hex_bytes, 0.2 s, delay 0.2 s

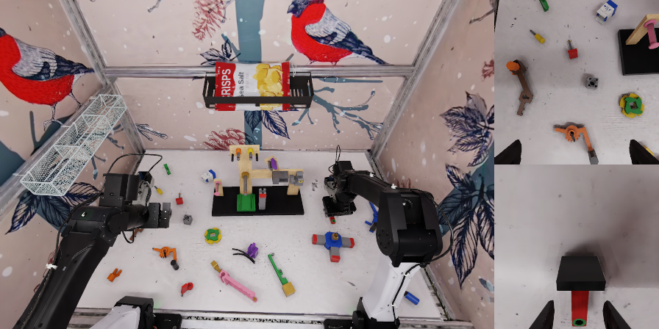R 306 775 484, -2 99 15, 99 0 11, 41. L -288 591 379, 2 81 59, 100 0 -3, 92. Camera 802, -1 72 70, 100 2 0

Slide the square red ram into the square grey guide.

7F780081C8167E180B90D800800800800800800000
